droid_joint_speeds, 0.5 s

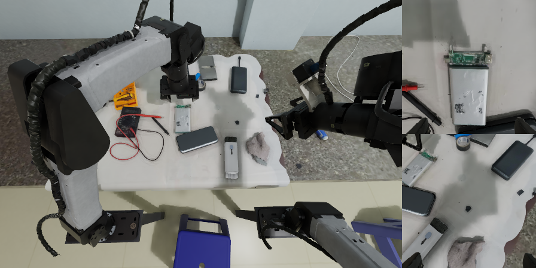R joints -2 56 52 -48 -24 -26, 263 -221 204, 58 39 -71, 55 -84 -1, 90. L joints -32 125 113 -72 -5 -33, 387 54 101, 13 2 -99, 2 -100 -2, 76. Camera 42 -6 552, 42 -1 -91, -2 -100 0

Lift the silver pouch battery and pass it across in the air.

[0.00, 0.00, 0.00, 0.00, 0.00, 0.00, 0.04, 0.11, 0.45, 0.31, -0.15, 0.16, 0.09, 0.18]
